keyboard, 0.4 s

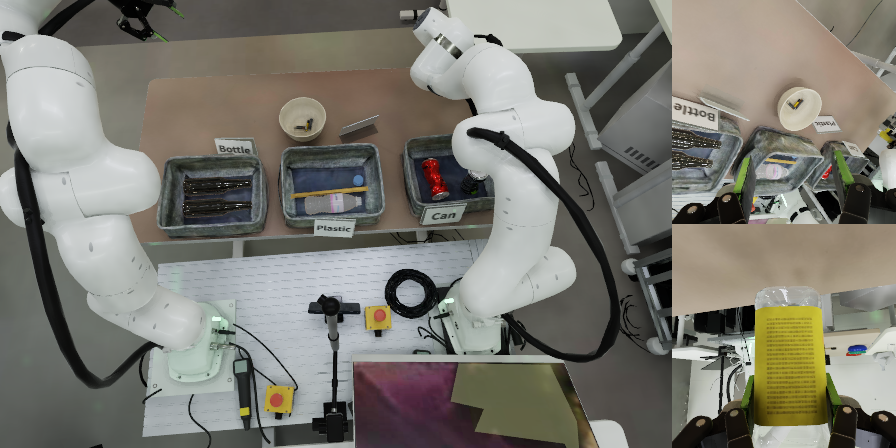R 502 964 827, 80 58 -17, 20 0 98, 55. L -390 681 762, 47 87 12, 64 -44 63, 64. Camera 1070, 0 93 36, 100 0 0

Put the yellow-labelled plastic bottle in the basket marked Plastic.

R> r43 x40
